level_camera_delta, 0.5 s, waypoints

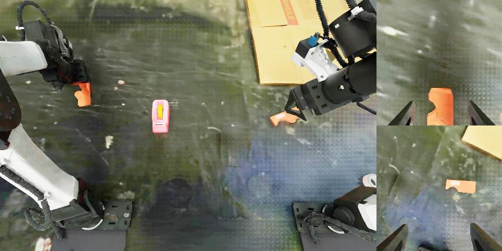R 264 397 260, -12 95 30, 91 -1 41, 78. L -373 546 456, -13 86 49, 97 1 24, 66. Camera 595, 0 89 45, 100 0 0

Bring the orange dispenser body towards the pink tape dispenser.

R500500500500500500501 L498523508499499500501
